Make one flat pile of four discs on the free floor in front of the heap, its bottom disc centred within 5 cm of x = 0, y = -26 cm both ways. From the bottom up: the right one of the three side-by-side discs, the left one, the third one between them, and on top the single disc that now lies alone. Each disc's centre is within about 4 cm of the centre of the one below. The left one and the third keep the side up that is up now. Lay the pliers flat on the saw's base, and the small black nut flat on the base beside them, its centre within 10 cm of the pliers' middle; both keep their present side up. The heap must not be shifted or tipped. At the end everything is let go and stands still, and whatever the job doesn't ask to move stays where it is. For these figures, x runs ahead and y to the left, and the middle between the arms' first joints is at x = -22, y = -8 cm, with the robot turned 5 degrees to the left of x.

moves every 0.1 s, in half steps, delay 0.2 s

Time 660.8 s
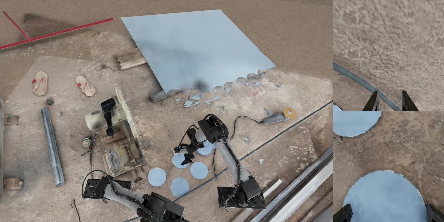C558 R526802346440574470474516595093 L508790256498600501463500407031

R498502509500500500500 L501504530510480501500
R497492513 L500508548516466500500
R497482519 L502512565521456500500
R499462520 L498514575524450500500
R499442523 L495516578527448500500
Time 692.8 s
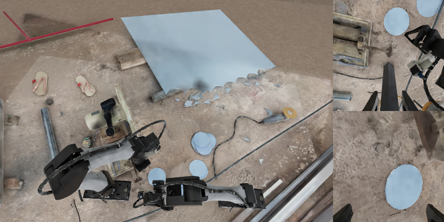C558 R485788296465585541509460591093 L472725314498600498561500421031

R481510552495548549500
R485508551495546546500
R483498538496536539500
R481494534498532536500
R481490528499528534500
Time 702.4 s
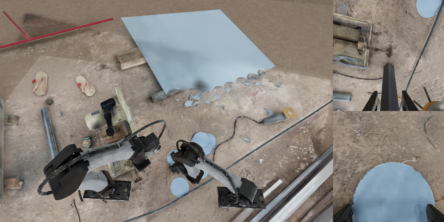C558 R519802344462569562577486562093 L472725314499600498561500421031

R525518493496502489500
R525518493496502489500
R525518493496502489500
R524516491496502489500
R524516491495502488500
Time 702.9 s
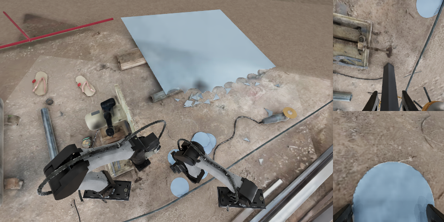C558 R521802344463569562577486562093 L472725314499600498561500421031

R524518491495502488500
R524518491495502488500
R508510494498500493500
R494502495500500500500
R489492491
R486482488
R488462489
R482442490
R470448503496514505500
R451456523496528510500
R433458540500542518500
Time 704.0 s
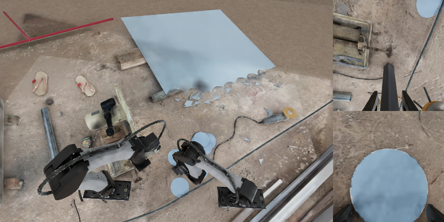C558 R526802340470575559576482562093 L472725314499600498561500421031

R431460543500550518500
R442460537500554516500
R450458533501558514500
R455456533502558513500
R457452531505558512500
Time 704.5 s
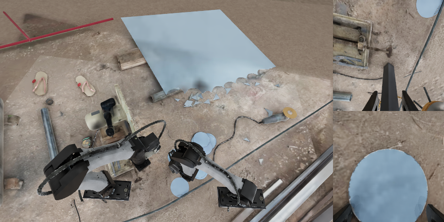C558 R523802343486578560588481544093 L472725314499600498561500421031

R459450528508554512500
R459448525511548512500
R462450522512534513500
R459452520511522515500
R456454520512514516500
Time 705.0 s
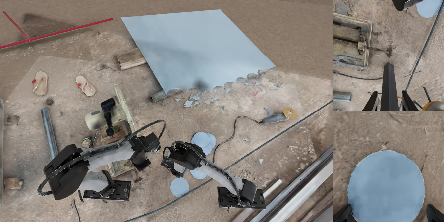C558 R523801345507579561596478517093 L472725314499600498561500421031

R448452521513508519500
R442452524514506520500
R439454524513504522500
R442458524511502521500
R453468520510502516500
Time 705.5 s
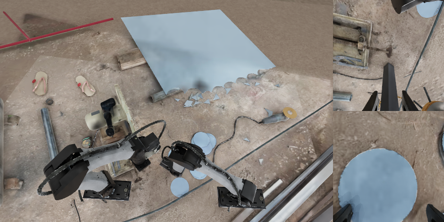C558 R524800345513579560597476511093 L472725314499600498561500421031

R473482513506500511500
R490496505503500505500
hold
R503504497
R507504495
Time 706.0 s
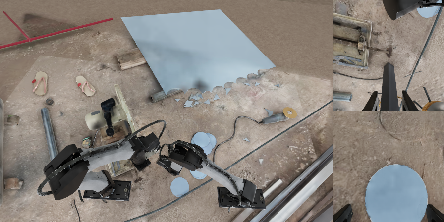C558 R517795348506576564598484509093 L472725314499600498561500421031

R507504495
R507504495
R504504498
R503504497
R503504497
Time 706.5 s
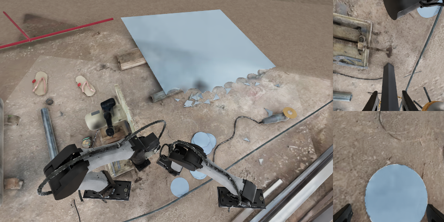C558 R517795348506576564598484509093 L472725314499600498561500421031

hold
R501502498
R501502498
R501502498
R501502498
R501502498
hold
R500502506498514499500
R499502513498528499500
R497502521500542500500
R508506521500548497500
R529516512497552492500
R544522504493554486500
R549536495493540486500
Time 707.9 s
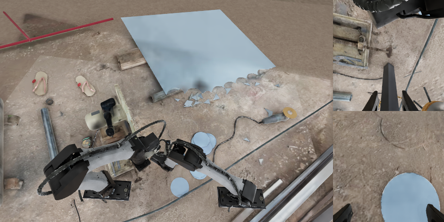C558 R510792353513576564599490492093 L472725314499600498561500421031

R552548489493528486500
R554552486495516485500
R548552491495510488500
R535540496498508490500
R523530504500506494500
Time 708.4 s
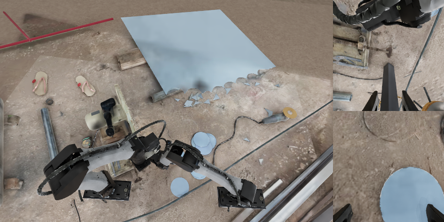C558 R512798352525576559596487475093 L472725314499600498561500421031

R519524506501506496500
R520522504501506496500
R524524500498506496500
R528524495495504493500
R535526491492504493500
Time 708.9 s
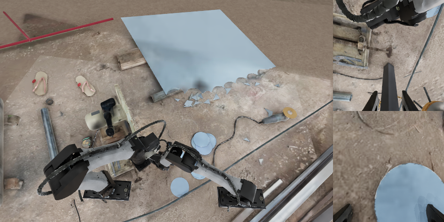C558 R513802352527576559596486474093 L472725314499600498561500421031

R543530484489502491500
R553532482489502491500
R561530479489502488500
R573530474488502487500
R582528470485502484500
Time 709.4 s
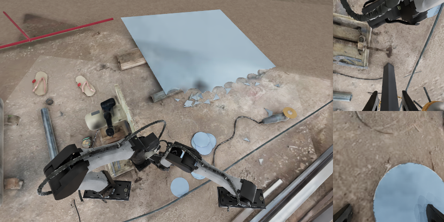C558 R513803352526576560596488474093 L472725314499600498561500421031

R587528467483502483500
R586526469482502481500
R580526469480502483500
R576526471480502483500
R572524470479502484500
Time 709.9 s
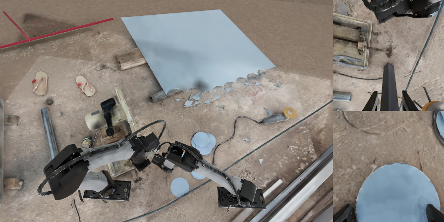C558 R519803351526574562596489473093 L472725314499600498561500421031

R568524471480502483500
R568524471480502483500
R566524470480500483500
R570522468480500483500
R566522470480500483500
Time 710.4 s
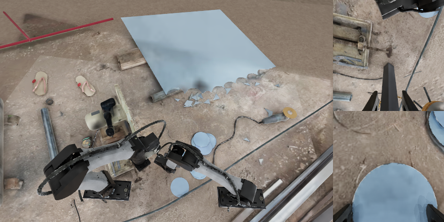C558 R523803350526574561596489473093 L472725314499600498561500421031

R558522473480502483500
R551524475479502484500
R551522475479502484500
R551522475480502483500
R551524475480502483500
R551522475480502483500
R551522475479502484500
R551522475479502484500
R543520482481510486500
R535518488482520487500
R529516494484528488500
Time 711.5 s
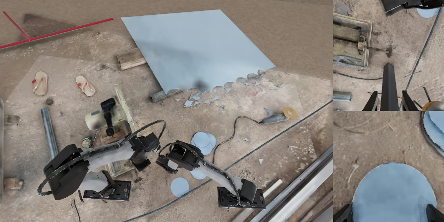C558 R525803349527574561595488473093 L472725314499600498561500421031

R523516498488534489500
R531514492488542489500
R539514486489548488500
R546514484489550488500
R550516482489552488500
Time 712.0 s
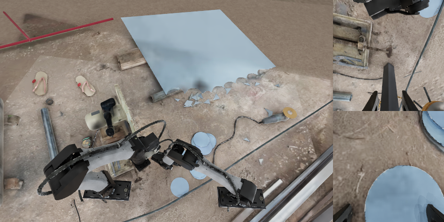C558 R521803352536576555590487459093 L472725314499600498561500421031

R550516482488552489500
R550516482488552489500
R553522467485538490500
R558526452481524489500
R557528447479514487500
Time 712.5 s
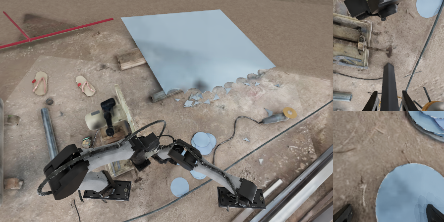C558 R520803355547577544576491436093 L472725314499600498561500421031

R560528446478508486500
R561526445476506485500
R566526443475506483500
R559526445475506486500
R557526444474504488500
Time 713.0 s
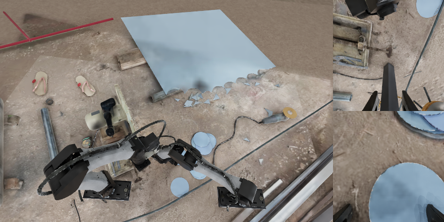C558 R522803354550576543572492431093 L472725314499600498561500421031

R558526442474504488500
R556526445474504488500
R548526451475504489500
R545526454475504489500
R545526454475504489500
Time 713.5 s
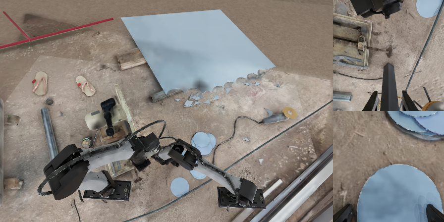C558 R525803352551575542571491431093 L472725314499600498561500421031

R545526454475504489500
R545526454475504489500
R545526454474504488500
R547526456474504488500
R545526454474504488500
R530522465477494490500
R515518473480482493500
R500514484482472493500
R485510492486466495500
R488510484484456494500
R491512474484448497500
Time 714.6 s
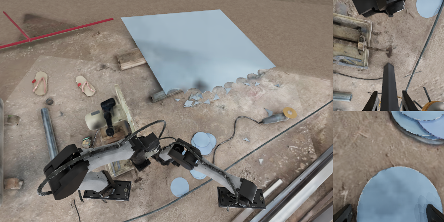C558 R525803353549574546576489436093 L472725314499600498561500421031

R501518469480460499500
R508524473480476499500
R513528479481488497500
R518528476481494497500
R522528472480496499500
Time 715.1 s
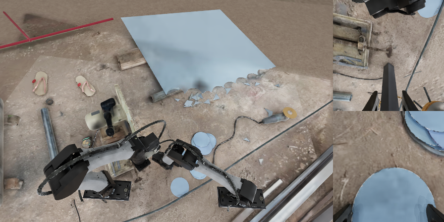C558 R526802351542573554587485453093 L472725314499600498561500421031

R528528468479496497500
R530528468480498496500
R534526464477498493500
R540526460477498493500
R540524460475498492500
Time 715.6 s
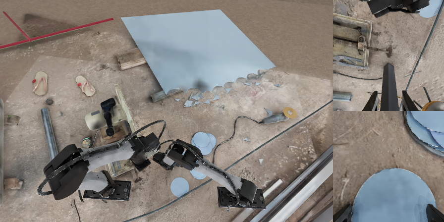C558 R526803351540573556588487454093 L472725314499600498561500421031

R539524462475498489500
R536524465475498489500
R536524465475498489500
R536524465475498489500
R534524464475498489500
R534524464475498489500
R534524464475498489500
R534524464475498489500
R514512483488498495500
R492502503500500500500
R488492505
R485484508
R486464509
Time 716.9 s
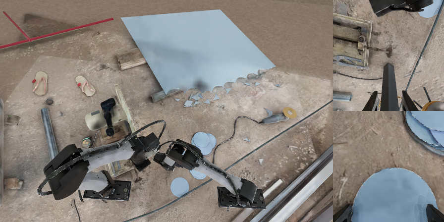C558 R526803351538574556588489454093 L472725314499600498561500421031

R486444509
R494446513489494498460
R498454517476488497460
R504470520466482499476
R517482520459480499500
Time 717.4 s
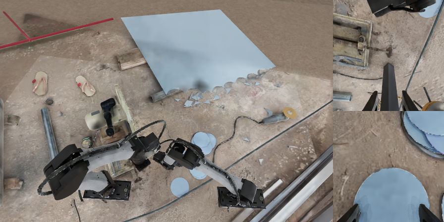C558 R527799350539575553589485457064 L472725314499600498561500421031

R520486517455476500500
R511486515456470504500
R507482514458468508500 L509518508502492507500
R502480515458466511500 L518534516504484514500
R500480518461464517500 L530556529508472521500
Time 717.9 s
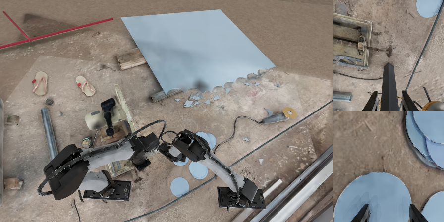C558 R533798351536587534592472473051 L472725314499600498562500421031

R501480520463464521500 L541566538517466523500
R494482516474472517500 L537546537518472513500
R491482519479472521500 L537548540525470511500
R493480520479470524500 L537554543529468512500
R490478521484474521500 L532550536525472511500
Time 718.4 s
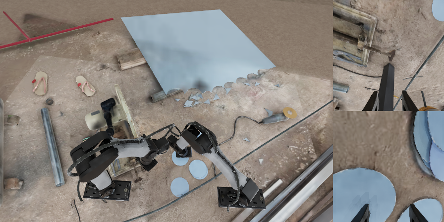C558 R539798351527595516596474497051 L477735317485599499571510430031

R492476527485474524500 L531556535528472511500
R493474529483472528500 L532558539533468511500
R492476522488476526500 L531550535529474509500
R496474523489474528500 L531558535533472508500
R496474523491470532500 L528560538537470506500
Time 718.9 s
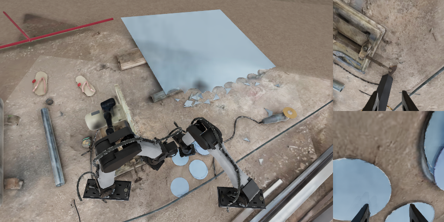C558 R542797351515599504598485515051 L483746322477597510579525444031

R490476523495474527500 L522550533533476505500
R491476529498476527500 L522558533534474503500
R489474530499476528500 L525560535541472501500
R486474528502482523500 L522550530534478501500
R485476527503488518500 L519554527537478500500
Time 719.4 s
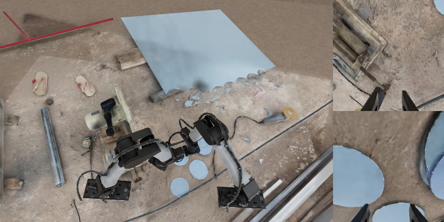C558 R545796351503600496596498529051 L489757327471593522585535461031

R479478527505494512500 L518556531541476499500
R479480527506498511500 L527570536548474494500
R479480527508500509500 L524576534550474491500
R482480527506500508500 L522570533552472487500
R483482525508500507500 L525564535551472484500
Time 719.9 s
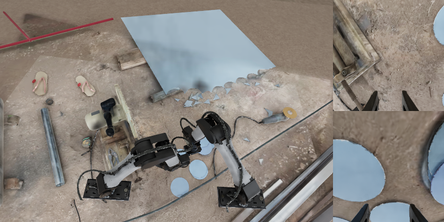C558 R545795351498600493594504535051 L495769331470588537590539480031

R487488518505500504500 L527560536552474479500
R492494512 L522560533552476479500
R498498506 L515558529551476478500
L512552526547478477500
L503536521537482482500
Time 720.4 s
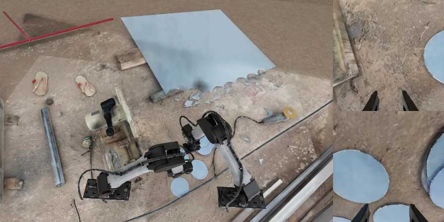C558 R543793354494600496593506535051 L502783335473579555595530503031

L501528520533486484500
L500524518530488487500
L498526514528490490500
L491524511525492493500
L486518507520494496500
